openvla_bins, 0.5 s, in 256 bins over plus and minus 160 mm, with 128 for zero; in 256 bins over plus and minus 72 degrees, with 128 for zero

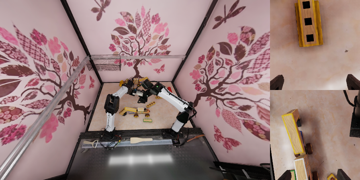R 41 89 728, -53 47 71, 19 -75 64, 63. L -51 41 982, 15 28 95, 93 29 -23, 88. Camera 871, 0 -64 -77

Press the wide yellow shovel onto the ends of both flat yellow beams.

128 128 128 128 128 128 176 130 138 143 128 128 128 242
